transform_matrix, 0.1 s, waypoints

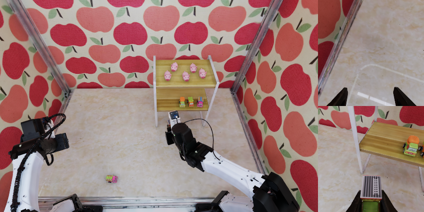R 332 -107 191, 86 24 -45, 29 -96 3, 27. L 260 406 177, 53 17 -83, 33 -95 1, 69. Camera -110 -40 890, 63 -1 -78, -2 -100 0
right matrix: 0.424 0.288 0.859 0.332 0.155 -0.957 0.244 -0.107 0.892 0.030 -0.450 0.191; gripper: 0.027
left matrix: 0.785 0.326 0.527 0.260 0.278 -0.945 0.171 0.406 0.554 0.012 -0.832 0.177; gripper: 0.069

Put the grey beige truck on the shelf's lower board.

right matrix: 0.358 -0.017 0.934 0.375 0.003 -1.000 -0.019 -0.129 0.934 0.009 -0.357 0.225; gripper: 0.022
left matrix: 0.781 0.331 0.530 0.259 0.278 -0.944 0.179 0.405 0.559 0.007 -0.829 0.177
